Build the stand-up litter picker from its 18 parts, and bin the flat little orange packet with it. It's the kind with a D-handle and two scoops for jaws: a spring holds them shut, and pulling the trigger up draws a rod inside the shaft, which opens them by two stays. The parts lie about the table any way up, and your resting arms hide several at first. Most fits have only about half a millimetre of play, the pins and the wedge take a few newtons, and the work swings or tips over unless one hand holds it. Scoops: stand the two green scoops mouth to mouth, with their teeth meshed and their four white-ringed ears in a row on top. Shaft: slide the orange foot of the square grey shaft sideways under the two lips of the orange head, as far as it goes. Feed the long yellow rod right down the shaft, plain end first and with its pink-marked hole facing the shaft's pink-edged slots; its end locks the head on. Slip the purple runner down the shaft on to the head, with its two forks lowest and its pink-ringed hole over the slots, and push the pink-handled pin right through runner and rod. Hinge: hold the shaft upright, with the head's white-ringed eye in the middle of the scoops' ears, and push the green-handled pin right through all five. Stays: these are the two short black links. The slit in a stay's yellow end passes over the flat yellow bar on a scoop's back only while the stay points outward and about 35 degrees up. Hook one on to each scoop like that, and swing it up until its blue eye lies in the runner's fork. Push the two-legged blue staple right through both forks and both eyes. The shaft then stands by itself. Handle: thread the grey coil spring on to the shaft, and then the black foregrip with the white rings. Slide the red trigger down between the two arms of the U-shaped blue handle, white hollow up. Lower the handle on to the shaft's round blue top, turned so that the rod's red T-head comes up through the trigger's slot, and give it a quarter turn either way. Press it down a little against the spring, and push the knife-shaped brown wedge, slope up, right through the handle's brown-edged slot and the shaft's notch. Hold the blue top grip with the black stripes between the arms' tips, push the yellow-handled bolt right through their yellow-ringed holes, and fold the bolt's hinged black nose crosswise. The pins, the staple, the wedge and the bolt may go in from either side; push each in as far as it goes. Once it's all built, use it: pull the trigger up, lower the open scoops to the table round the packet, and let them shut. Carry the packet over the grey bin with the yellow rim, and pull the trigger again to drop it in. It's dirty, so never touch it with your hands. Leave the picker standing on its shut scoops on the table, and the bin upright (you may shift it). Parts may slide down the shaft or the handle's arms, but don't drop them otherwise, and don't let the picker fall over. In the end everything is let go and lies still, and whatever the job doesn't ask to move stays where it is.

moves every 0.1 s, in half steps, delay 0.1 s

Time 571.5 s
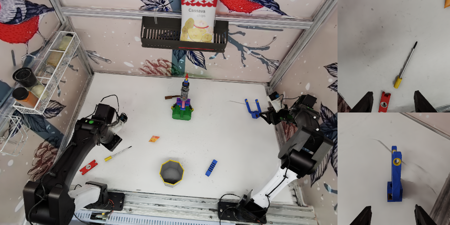C558 R629712384467573559585496552054 L435704337497598519579514441051

R506524494491500503500 L450536442470518506500
R506522497491500503500 L436542436467518509500
R504520496493500501500 L450536445470516506500
R500516494494498503500 L450536445469518508500
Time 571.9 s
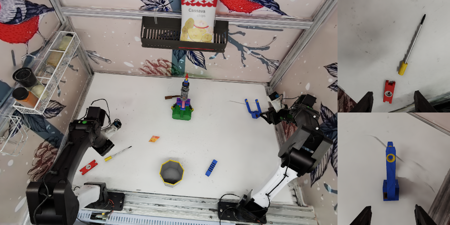C558 R631714385469575558586496551054 L426709332492599508575511435051

R496514493494498503500 L447536445467518509500
R496512493496498504500 L442538442469516511500
R496512493496498504500 L450534445472516508500
R496512493496498504500 L460526453476514507500
